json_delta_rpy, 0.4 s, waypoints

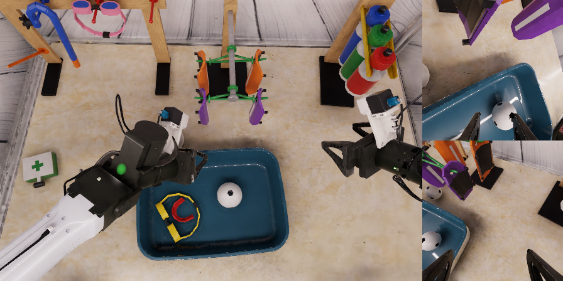R 361 -270 213, 58 48 -66, 51 -84 -17, 87. L 332 33 143, 40 -60 -69, -28 -80 54, 39. Camera 154 -4 754, 34 1 -94, 2 -100 0

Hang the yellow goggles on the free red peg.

{"right": {"position": {"x": -72.7, "y": -42.4, "z": 1.1}, "rotation": {"roll": -11.2, "pitch": 8.6, "yaw": -17.7}}, "left": {"position": {"x": -44.4, "y": 9.6, "z": -22.2}, "rotation": {"roll": 9.8, "pitch": 18.9, "yaw": 12.1}, "grip": 0.43}}
